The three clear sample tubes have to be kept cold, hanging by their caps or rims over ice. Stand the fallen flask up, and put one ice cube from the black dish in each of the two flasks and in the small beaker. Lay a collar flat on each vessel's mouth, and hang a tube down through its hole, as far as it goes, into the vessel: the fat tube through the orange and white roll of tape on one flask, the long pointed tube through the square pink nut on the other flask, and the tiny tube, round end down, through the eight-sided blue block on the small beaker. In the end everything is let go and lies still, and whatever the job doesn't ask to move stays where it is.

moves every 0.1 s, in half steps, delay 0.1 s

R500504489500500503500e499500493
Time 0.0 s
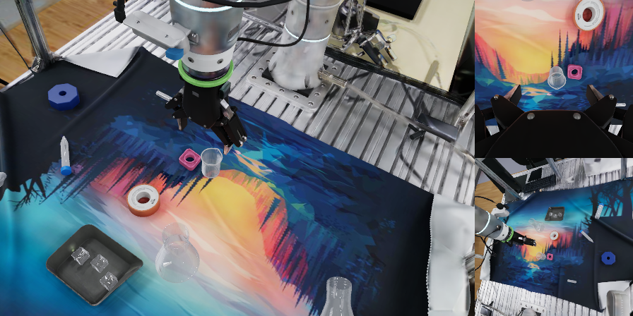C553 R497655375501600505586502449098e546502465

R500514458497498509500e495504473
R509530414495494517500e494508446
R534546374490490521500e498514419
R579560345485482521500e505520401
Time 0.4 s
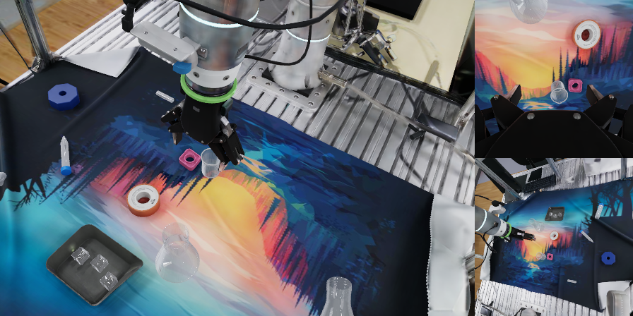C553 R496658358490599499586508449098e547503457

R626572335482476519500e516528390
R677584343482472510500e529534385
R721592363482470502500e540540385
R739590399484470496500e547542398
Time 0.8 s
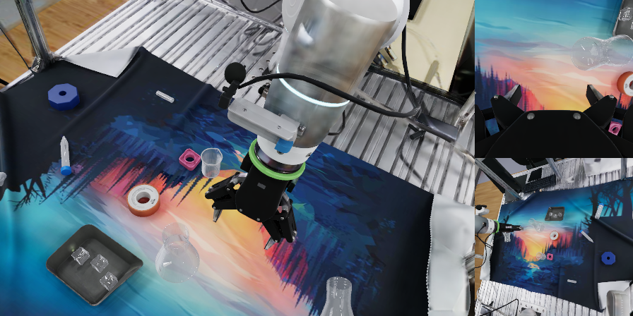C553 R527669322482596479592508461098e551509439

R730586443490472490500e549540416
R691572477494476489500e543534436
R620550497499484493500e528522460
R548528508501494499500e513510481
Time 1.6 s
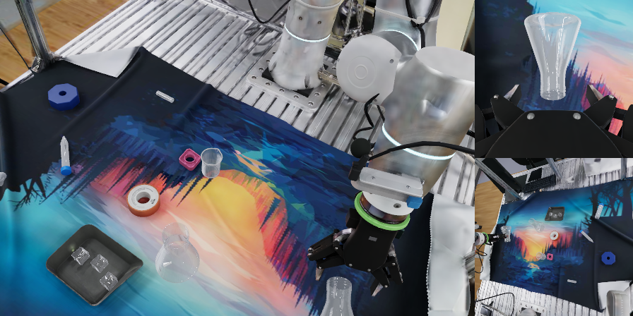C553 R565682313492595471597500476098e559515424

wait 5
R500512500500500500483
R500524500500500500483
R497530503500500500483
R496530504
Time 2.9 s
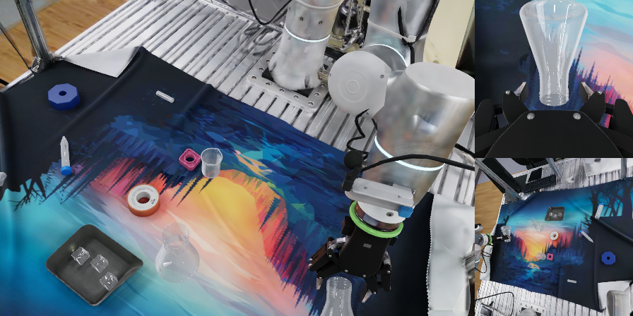C553 R566689313493595470597500476080e562519419

R499516501
R499514501
R499512501
R497506500501500501460
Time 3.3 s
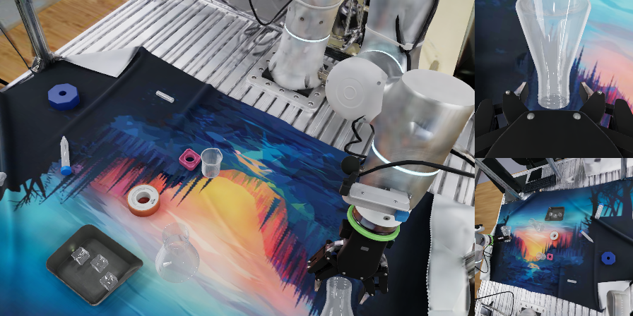C553 R566692313493595470597500476080e563520417

R497502500501500501460
R501496499500500500460
R500496497500500500460
R500498497500500500460
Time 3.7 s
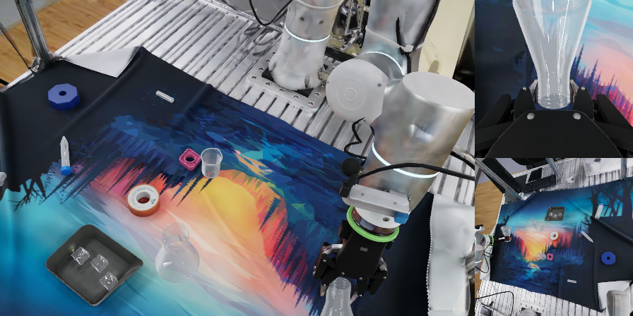C553 R566692314492595471597500476048e563520417

R500496497500500500460
R499484496500500500460
R500474497
R503464494
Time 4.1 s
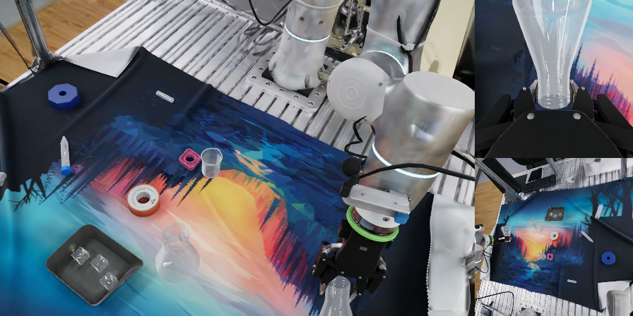C553 R565691314492596472597501475048e562520418

R504470493
R504482493
R501492496
R500496497
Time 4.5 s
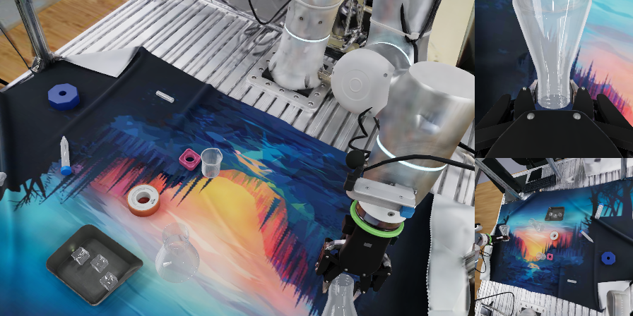C553 R566688314492595471597500476048e561518420

R500496497
R500496497
hold
hold
hold
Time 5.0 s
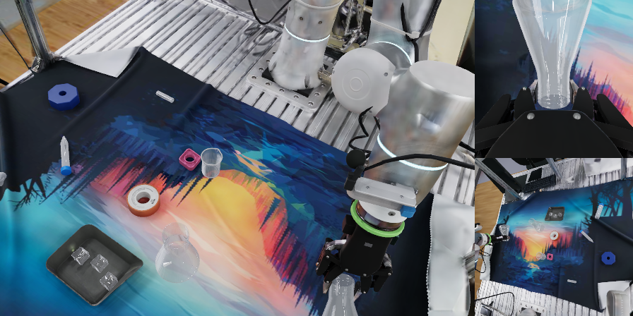C553 R565687313492595471597500476048e561517421

hold
R499500504501496501490e500498503
R493496510503488508490e501494507
R487490519509480517490e503488517
R479482527514470525490e506484525
R479468530516462530490e507480532
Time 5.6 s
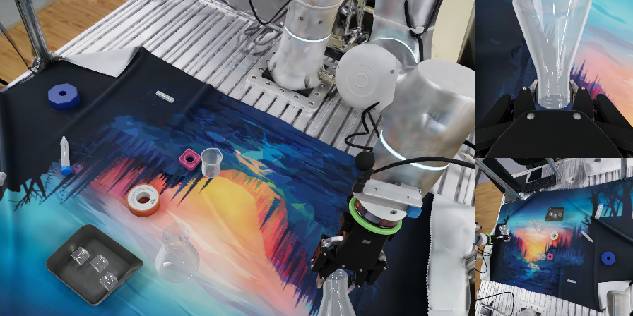C553 R560687318484596477599514490048e561516424

R478452529517454534490e507476541
R466440534522452538490e506474545
R459430536526452539490e505474549
R458416534527452541490e503474551
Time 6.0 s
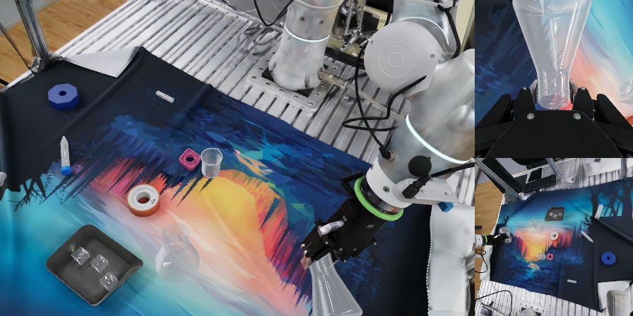C553 R550677327465592485588538529048e562511431

R456406533527456538490e500476551
R458402534529460536490e500478551
R458402532526464534490e499480547
R466408526524470529490e498484542
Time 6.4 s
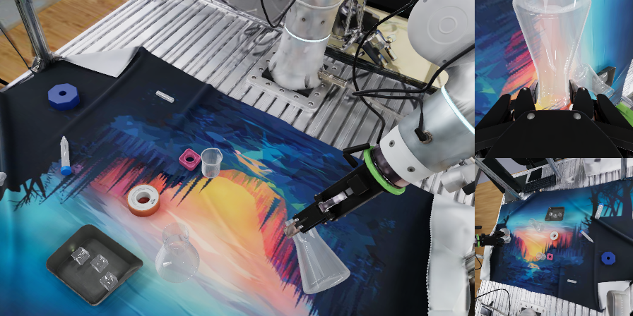C553 R538659335444582491562549562048e562507440

R472418526521476524490e496486535
R483436517516482515490e497490528
R494460509509490508490e499494518
R500482500e499498507
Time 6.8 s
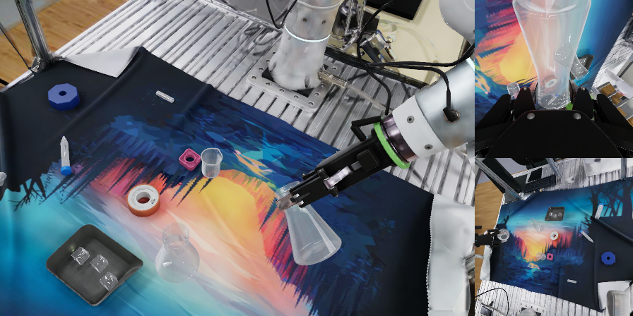C553 R533646340435575494547547575048e561505445

R501496499
hold
hold
hold
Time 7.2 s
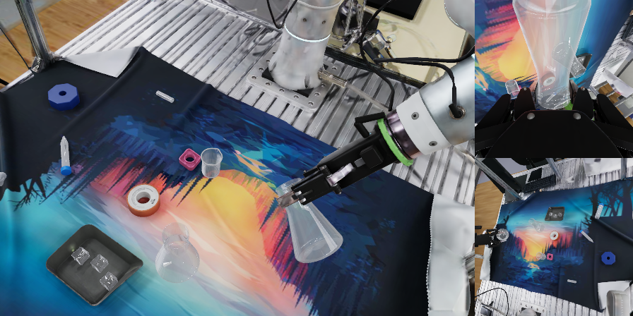C553 R533645340434575494547547575048e562506445

R496508504504496507490e506504491
R482528516514484522490e519512466
R472554529529468542490e542526435
R469572540540456559490e566542410
R475576537549446570490e584558397
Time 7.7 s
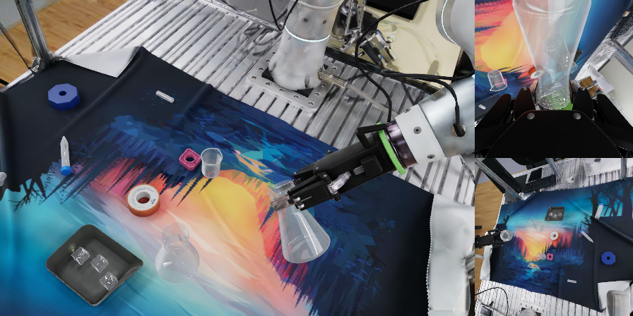C553 R528650341418557488518544588048e568510436

R493572524549438573490e597572399
R514568514545436569490e600578410
R531562511540440562490e594576427
R534554511532452548490e579566448
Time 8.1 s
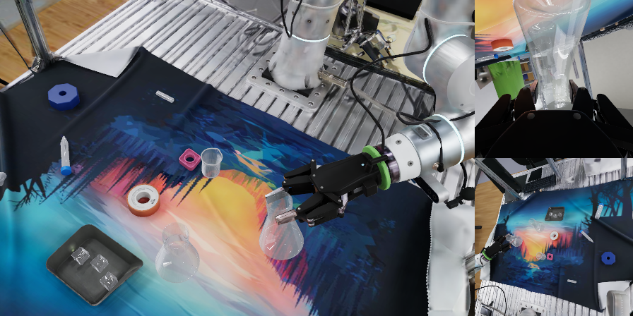C553 R530658340410524464468518593048e582520422

R524540510522470529490e552544470
R506520511510488513490e524520487
R497504506
hold
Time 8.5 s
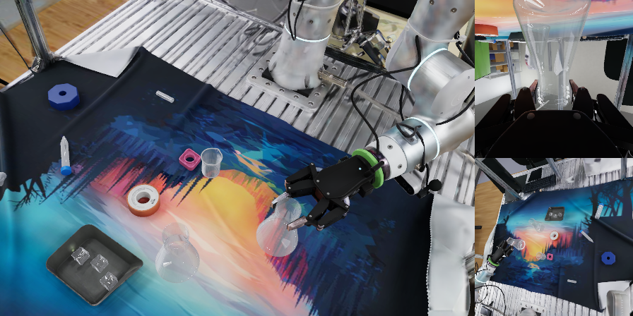C553 R535664341415514450450500586048e591528415

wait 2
R497510500499500499490
R496520499497500497490
R494522500
R496518501
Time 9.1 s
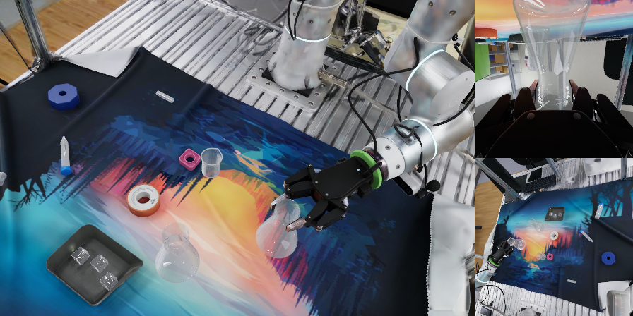C553 R534666341415514449449502586048e592529414

R497512500
R499508499
R499506499499500499514
R499506499499500499512
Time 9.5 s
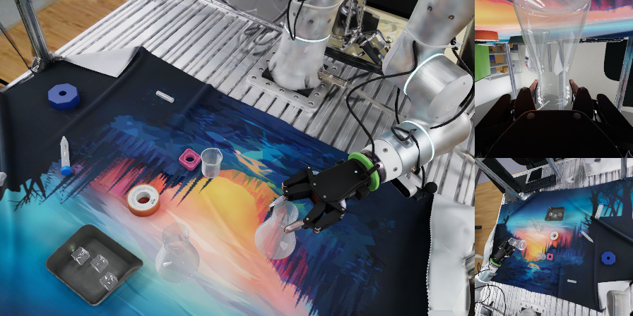C553 R534668341415514449449502586048e592531413

R497506500501500499512
R497504500501500499508e490502493
R496490501
R497476503
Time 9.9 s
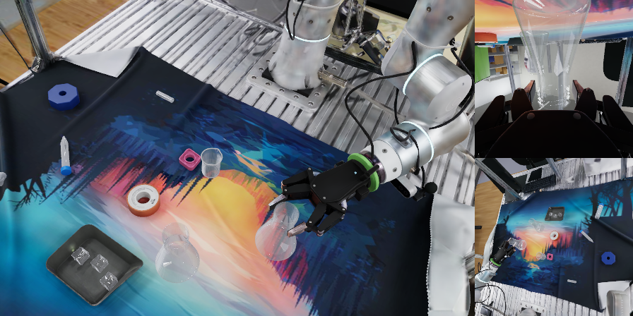C553 R534668340415515449449502586060e591530414

R501470501
R500474503
R499476501
R499472501
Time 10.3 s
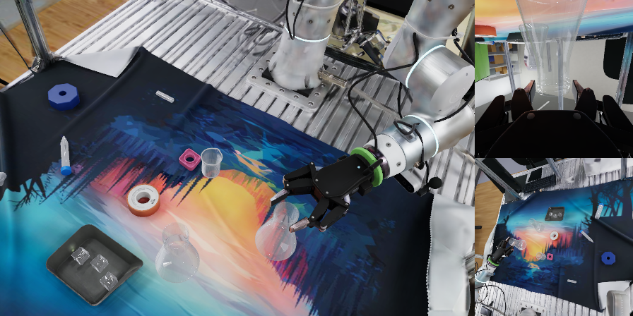C553 R534663340415515449449502586060e588526417

R499468501
R500474503
R499478501500502500485e479488507
R497480503500502500485e477488506
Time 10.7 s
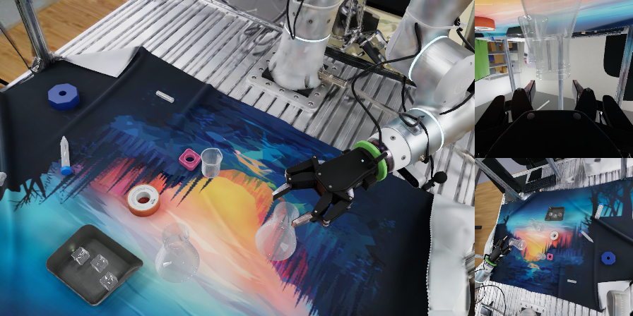C553 R534657341415515449449502586060e586523419

R500490503500500500485
R503496500
hold
hold
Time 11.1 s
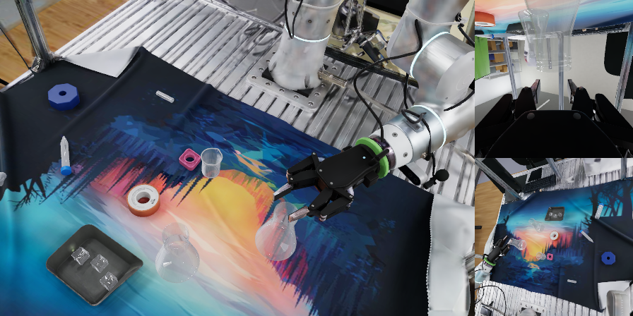C553 R534656341415515449449502586045e584522420

hold
R494498500497504497500e496498499
R477494495489514492500e490500496
R457486486474528483500e482502490
R436478479460540478500e473504485
R418474478450552474500e464506479
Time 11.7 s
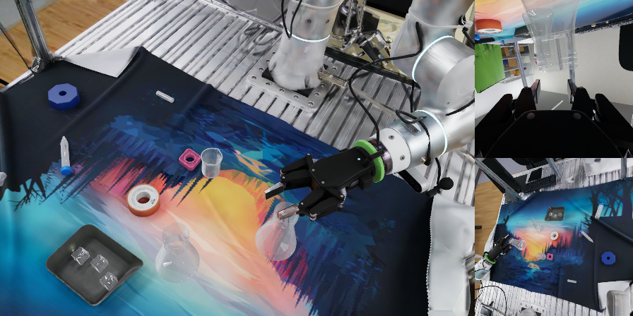C553 R526654341409516462466520592045e580522418

R404476481442564471500e456508476
R394476483432574470500e447510474
R391480486425580471500e442510474
R392482490418586473500e436510477
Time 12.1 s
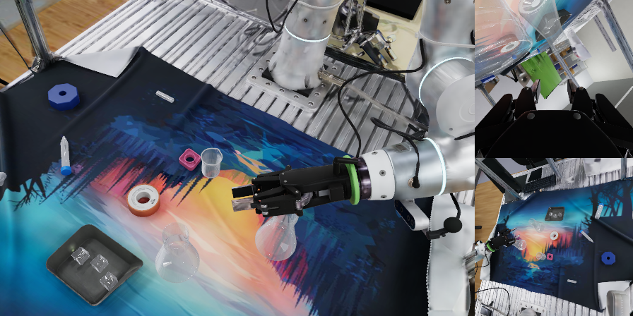C553 R506651342404528500519562576045e571524414

R397486491415594475500e429510478
R405488485415598478500e425512482
R413490474415598481500e422512485
R420486464418598484500e422510491
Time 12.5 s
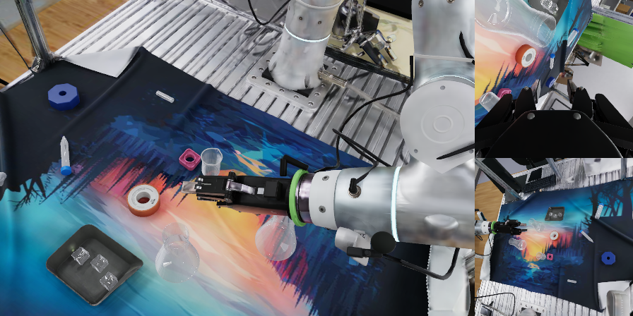C553 R491652344421550534557581512045e559525411

R427480454422598485500e422510497
R432472441426596487500e424512498
R430462431433588488500e428512502
R431452427440582489500e434512505
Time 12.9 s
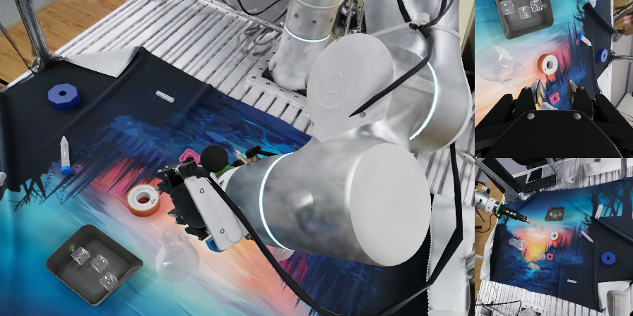C553 R480650336461582542540557428045e544527411

R434448430450572491500e441512506
R439446434457562492500e448510508
R447450443465548493500e459508507
R459458457473534493500e470504507
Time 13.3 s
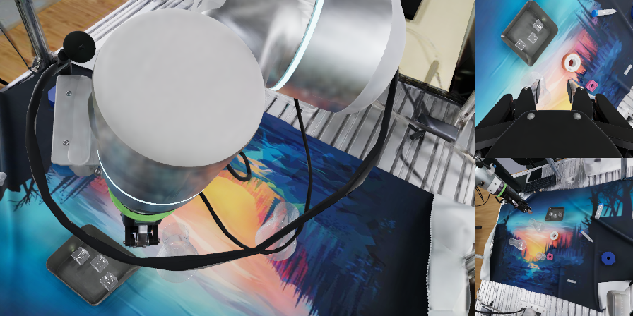C553 R471642326482593530508532406045e535528412

R473472473484520496500e482504504
R481486487494510500500e492504500
R494498494
R501504496
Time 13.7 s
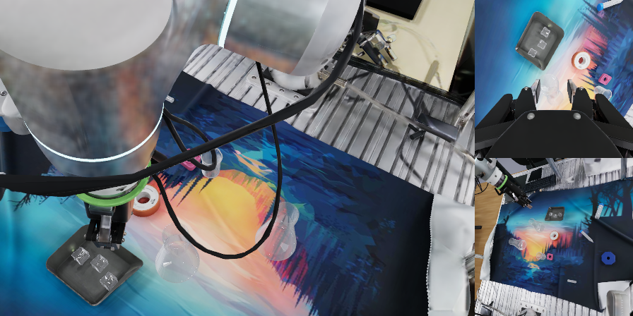C553 R467637322487596524496523403045e531529413

R503502497
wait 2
R499516493497502500500e497500500
R491554486491512497500e489506497
R483606483486526494500e477516495
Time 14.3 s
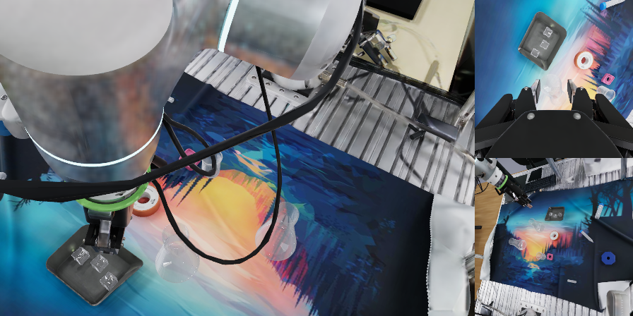C553 R467640318488597519493519402045e530530412

R465650493483538495500e465524490
R455672509483546492500e459530491
R454672524484550490500e456532491
R452654534486550494500e459530493
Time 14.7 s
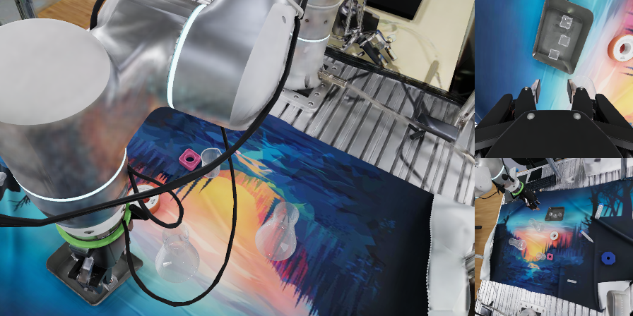C553 R461669312497600505463504407045e524534411

R459624539490540496500e466524498
R479582536496524496500e477516497
R489538523500510497500e490508499
R496510510
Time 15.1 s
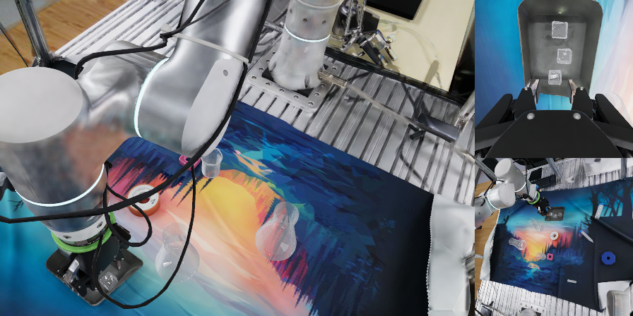C553 R456686317500600500446500416045e519538410

R494500503
R496500501
R496500501
R496500501
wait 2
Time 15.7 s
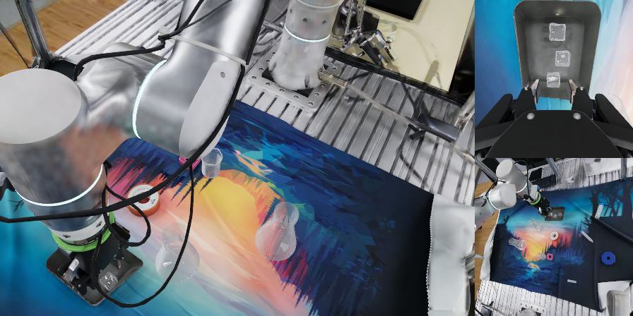C553 R455686317500600500446500416045e519538410

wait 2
R500512500
R500524500
R501532501
R503534503
